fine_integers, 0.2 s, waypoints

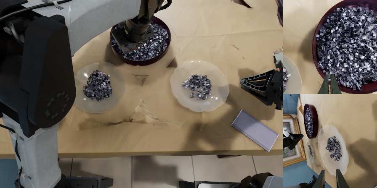R 287 -263 93, 45 70 -56, -19 -54 -82, 20. L 427 64 80, 30 21 -93, 60 -80 1, 5. Camera 50 7 548, 40 3 -91, 3 -100 -2
28742,-26282,9315,-21389,4845,-4016,2031,42685,6439,8049,-28295,-9560,-5456,481

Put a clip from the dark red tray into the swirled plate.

30733,-23754,9086,-22349,3811,-4022,1978,39944,8490,9813,-28344,-9451,-5334,0
